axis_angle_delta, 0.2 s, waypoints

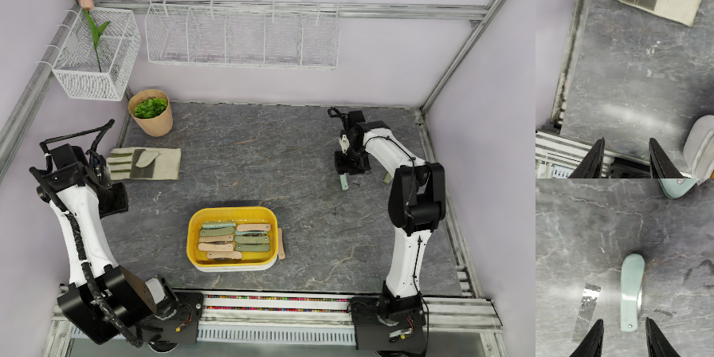R 424 -221 52, 8 1 -100, 8 -100 0, 39. L 215 427 192, 23 8 -97, 31 -95 0, 40. Camera -96 43 936, 48 -1 -88, 2 -100 2

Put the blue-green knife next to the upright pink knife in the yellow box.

right position: 0.0 -0.4 -0.1; rotation: -0.05 -0.70 -0.71 1.3; gripper: 3.9
left rotation: 0.78 -0.61 0.14 0.1; gripper: 4.0
